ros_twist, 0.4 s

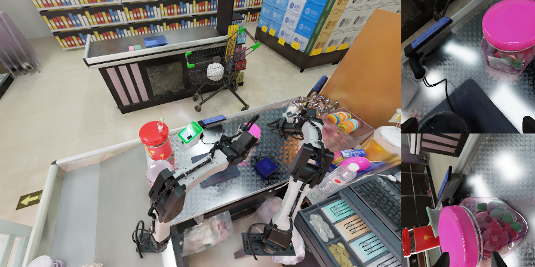R 526 -328 161, 54 66 -52, -16 -53 -83, 39. L 383 -100 203, 78 -11 -62, -31 -92 -23, 94. Camera -90 42 842, 64 2 -76, 1 -100 -2

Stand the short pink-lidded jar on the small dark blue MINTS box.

right_twist: {linear: {x: 0.057, y: 0.005, z: -0.061}, angular: {x: 0.32, y: 0.02, z: 0.01}}
right_gripper: {position: 0.038}
left_twist: {linear: {x: 0.022, y: -0.105, z: -0.049}, angular: {x: -0.15, y: -0.28, z: 0.08}}
left_gripper: {position: 0.094}
